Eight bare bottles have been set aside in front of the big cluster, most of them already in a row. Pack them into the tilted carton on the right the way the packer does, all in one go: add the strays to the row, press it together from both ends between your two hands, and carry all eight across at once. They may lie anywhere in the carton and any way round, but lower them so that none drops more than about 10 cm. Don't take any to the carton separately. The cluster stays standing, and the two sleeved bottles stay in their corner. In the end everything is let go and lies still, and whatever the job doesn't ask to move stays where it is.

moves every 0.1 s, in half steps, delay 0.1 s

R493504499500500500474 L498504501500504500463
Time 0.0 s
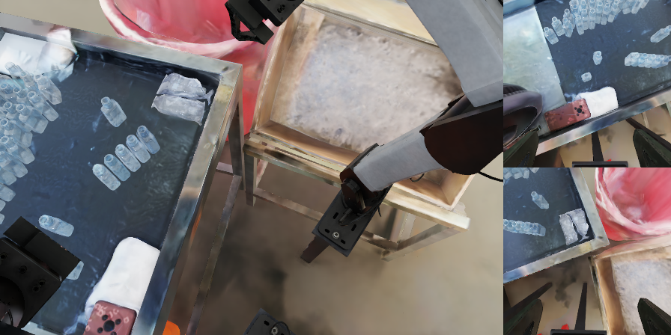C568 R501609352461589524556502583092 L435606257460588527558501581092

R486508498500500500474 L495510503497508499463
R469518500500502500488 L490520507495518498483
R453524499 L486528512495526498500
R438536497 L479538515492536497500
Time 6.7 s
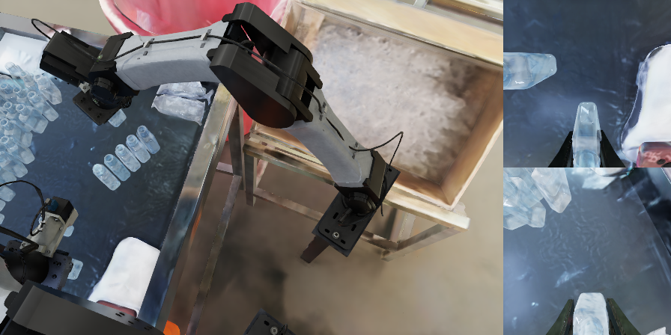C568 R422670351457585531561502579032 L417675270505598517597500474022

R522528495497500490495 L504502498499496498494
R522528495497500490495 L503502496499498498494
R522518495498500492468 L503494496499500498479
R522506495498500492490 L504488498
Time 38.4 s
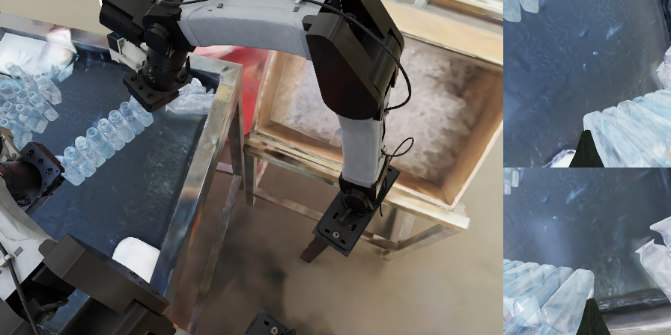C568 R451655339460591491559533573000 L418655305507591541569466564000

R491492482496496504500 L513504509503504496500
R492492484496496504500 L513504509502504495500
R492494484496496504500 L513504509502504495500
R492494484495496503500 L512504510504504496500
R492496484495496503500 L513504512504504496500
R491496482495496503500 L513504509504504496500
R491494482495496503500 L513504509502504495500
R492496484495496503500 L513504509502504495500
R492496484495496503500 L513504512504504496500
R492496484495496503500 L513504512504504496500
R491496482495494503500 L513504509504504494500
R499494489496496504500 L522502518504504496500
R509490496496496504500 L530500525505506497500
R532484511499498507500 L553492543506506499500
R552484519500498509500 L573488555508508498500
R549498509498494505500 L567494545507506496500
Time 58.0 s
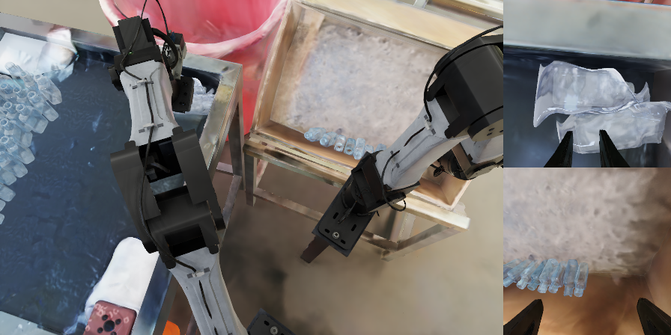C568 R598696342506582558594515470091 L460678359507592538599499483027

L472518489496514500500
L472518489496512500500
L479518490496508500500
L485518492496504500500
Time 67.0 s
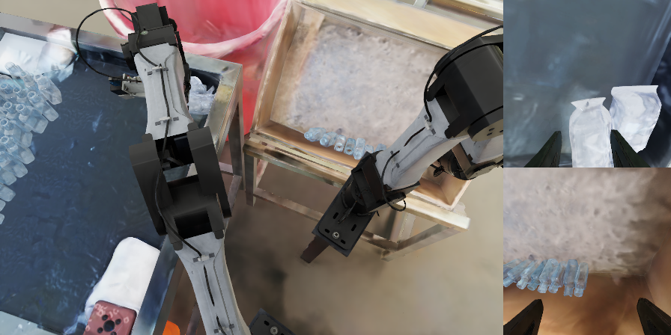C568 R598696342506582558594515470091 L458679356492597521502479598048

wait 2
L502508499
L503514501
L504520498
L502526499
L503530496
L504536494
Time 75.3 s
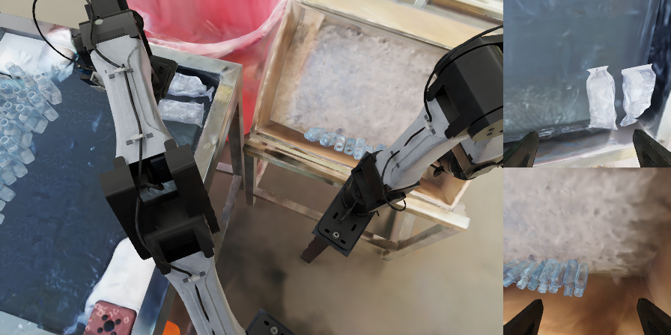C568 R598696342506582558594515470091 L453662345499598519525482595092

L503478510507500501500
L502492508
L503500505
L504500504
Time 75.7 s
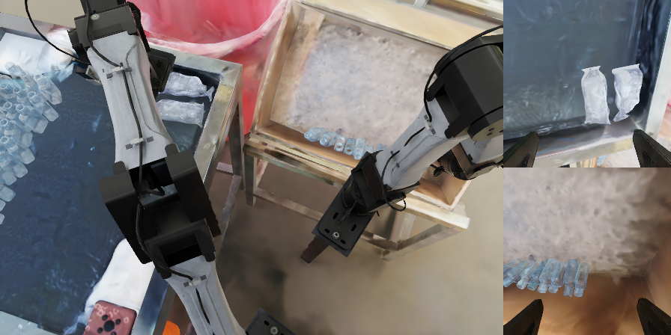C568 R598696342506582558594515470091 L453658345498597522526479594092

L502498504
L502500504
hold
hold
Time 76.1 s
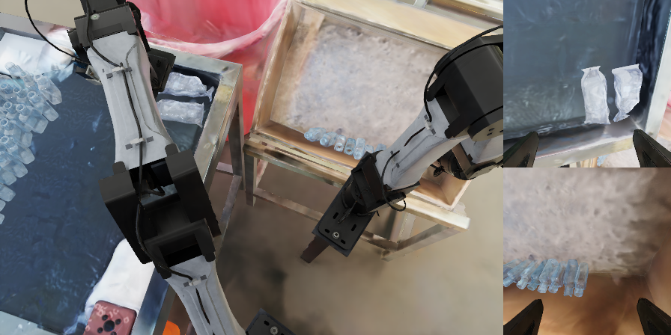C568 R598696342506582558594515470091 L453658345498597522526479594092

hold
hold
hold
hold
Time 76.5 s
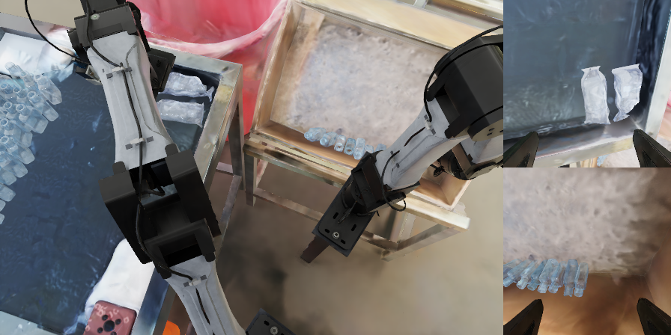C568 R598696342506582558594515470091 L453658345498597522526479594092

hold
hold
hold
hold
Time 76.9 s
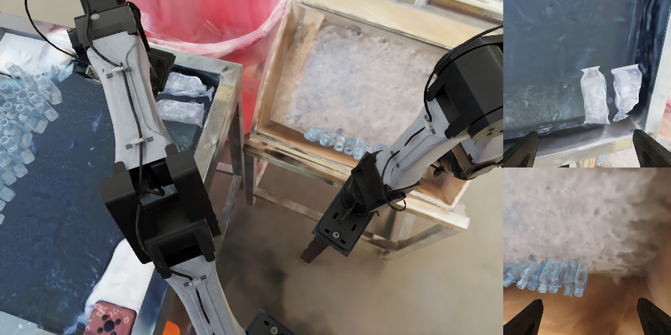C568 R598696342506582558594515470091 L453658345498597522526479594092

done
